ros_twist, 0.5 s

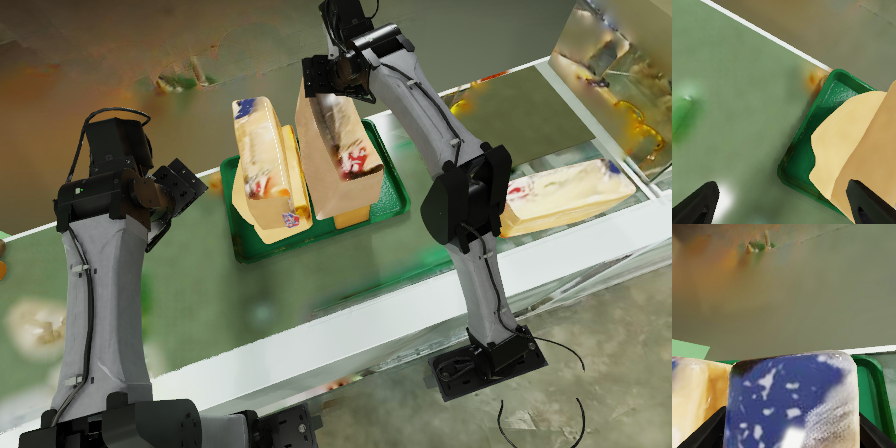R 579 -109 230, 65 21 -73, -4 -95 -31, 82. L 401 234 240, 52 14 -84, 47 -87 14, 92. Camera 3 2 770, 44 -5 -90, -30 -95 -9

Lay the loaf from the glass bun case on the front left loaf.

right_twist: {linear: {x: 0.000, y: -0.001, z: -0.001}, angular: {x: -0.01, y: 0.00, z: 0.00}}
right_gripper: {position: 0.042}
left_twist: {linear: {x: 0.000, y: -0.001, z: 0.000}, angular: {x: 0.00, y: 0.00, z: 0.00}}
left_gripper: {position: 0.092}
